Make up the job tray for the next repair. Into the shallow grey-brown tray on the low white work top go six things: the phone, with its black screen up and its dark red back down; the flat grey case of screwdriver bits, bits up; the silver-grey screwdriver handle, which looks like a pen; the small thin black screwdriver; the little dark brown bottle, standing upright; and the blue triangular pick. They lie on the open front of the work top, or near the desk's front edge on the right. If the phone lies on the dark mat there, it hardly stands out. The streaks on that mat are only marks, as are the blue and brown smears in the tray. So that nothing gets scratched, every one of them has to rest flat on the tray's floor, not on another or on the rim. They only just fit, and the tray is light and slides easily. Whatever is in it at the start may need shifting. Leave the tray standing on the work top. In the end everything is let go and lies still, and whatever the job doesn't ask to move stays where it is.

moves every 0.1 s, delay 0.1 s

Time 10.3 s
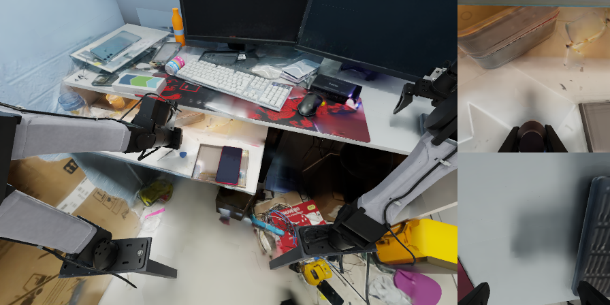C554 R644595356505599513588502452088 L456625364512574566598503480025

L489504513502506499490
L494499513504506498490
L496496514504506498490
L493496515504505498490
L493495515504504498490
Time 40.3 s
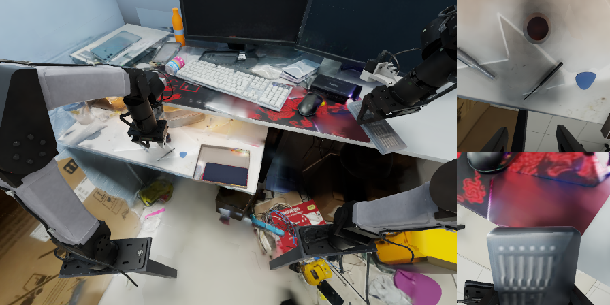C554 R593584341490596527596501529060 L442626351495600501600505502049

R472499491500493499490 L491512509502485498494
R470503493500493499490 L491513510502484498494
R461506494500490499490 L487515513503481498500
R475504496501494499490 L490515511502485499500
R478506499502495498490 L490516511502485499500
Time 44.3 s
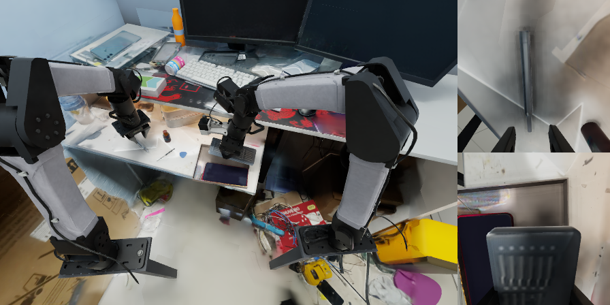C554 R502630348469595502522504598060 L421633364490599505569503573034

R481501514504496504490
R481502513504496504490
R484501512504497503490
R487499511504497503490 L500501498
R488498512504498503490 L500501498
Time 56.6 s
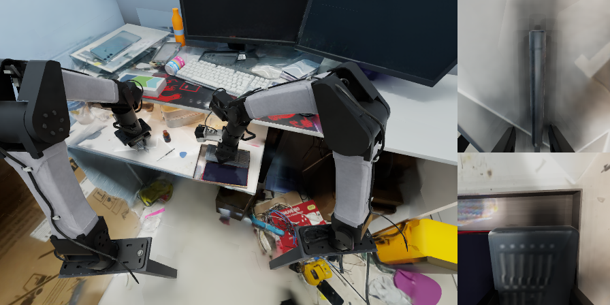C554 R499641350468595502517504598060 L419642362490599503568505573034

R504494507502499503490 L502505503
R503494507502499503490 L502505503
R503494507502499503490 L503505503
R503495507502499503490 L503505503
R503495507502499502490 L502505503
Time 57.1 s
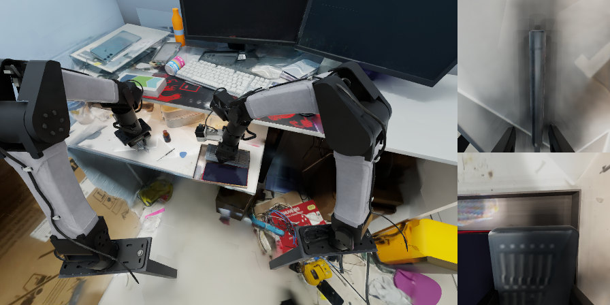C554 R499640350467594502517504598060 L419642362490599503568505573034

R503495507 L502505503
R503495507 L502505503
R502492504502499504490 L502505503
R501490500503499506490 L503505503
R500490497502500505490 L503505503
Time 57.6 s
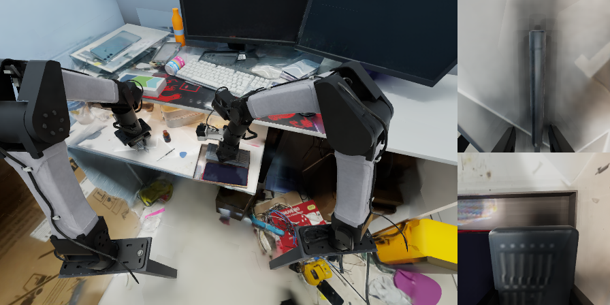C554 R499640351464593503516504599060 L419642362490599503568505573034

R499491497 L502505503
R499494497 L502505503
R499497497 L502505503
R499497497 L502505503
R499497497 L503505503
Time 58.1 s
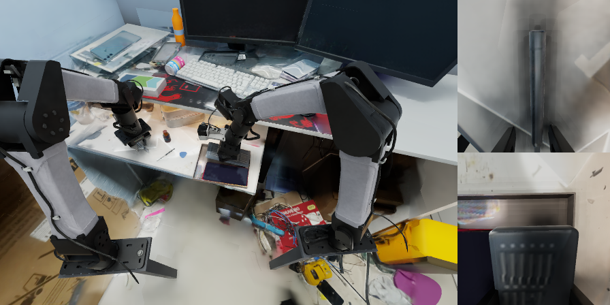C554 R499639351462593504516503599060 L419642362490599503568505573034

R499497497 L503505503
R499497497 L502505503
R499497497 L502505503
R499497498 L503505503
R499497498 L503505503
R499497498 L502505503
R499497498 L502505503
R499497498 L503505503
R499497498 L502505503
R499498498 L502505503
R499498498 L502505503
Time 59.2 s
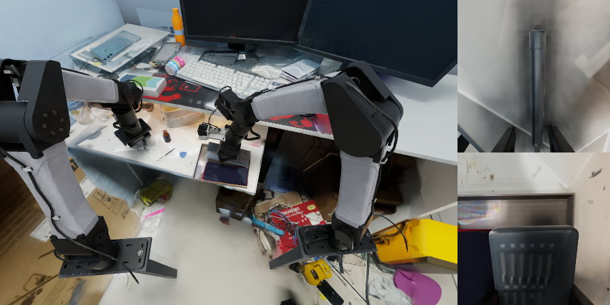C554 R499639351462592504516503599060 L419642362490599503568505573034

R500498499 L502505503
R500498499 L502505503
R500498500 L502505503
R500498500 L502505503
L503505503
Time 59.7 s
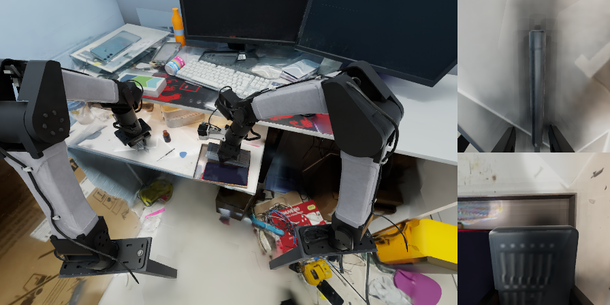C554 R499639351461592503517504599060 L419642362490599503568505573034

L502505503
L502505503
L503505503
R500498502 L503505503
R501497504 L502505503
R501497506 L502505503
R500497508501501500490 L503505503
R500497510 L502505503
R500497511 L502505503
R500498511 L502505503
R500499511 L503505503
R500499510 L503505503
R500499510 L502505503
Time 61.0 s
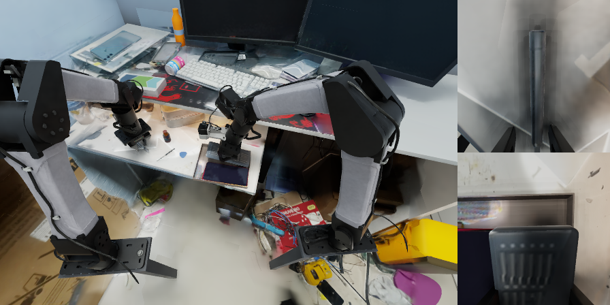C554 R500638351462592503517504598060 L419642362490599503568505573034

R500499510 L502505503
R500499510 L502505503
R500501507 L503505503
R499503504 L503505503
R499504502 L502505503
R499504502 L502505503
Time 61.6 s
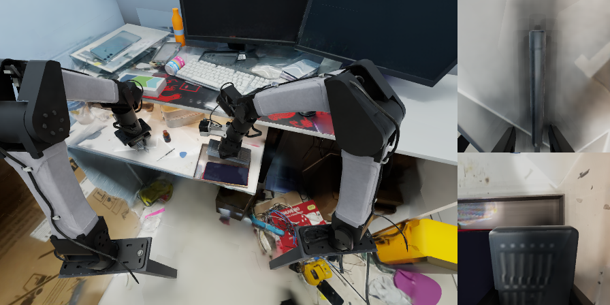C554 R500637353461592504518503598060 L419642362490599503568505573034

R499505501 L503505503
R500506501 L503505503
R500505501 L502505503
R499503501 L502505503
L503505503
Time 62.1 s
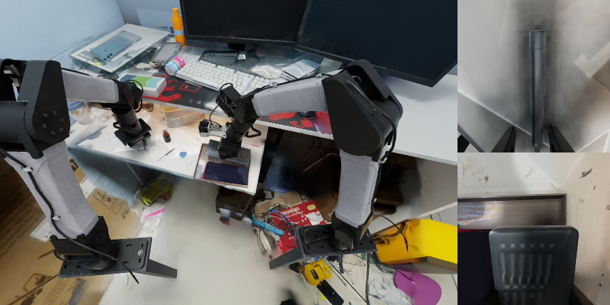C554 R500638353462592503517504598060 L419642362490599503568505573034

L502505503
L502505503
R499500501500501500514 L503504503502502499466
R499500501500501500510 L502502503502502499466
R499500501500501500509 L502502501501502499488
L502502500500502499492
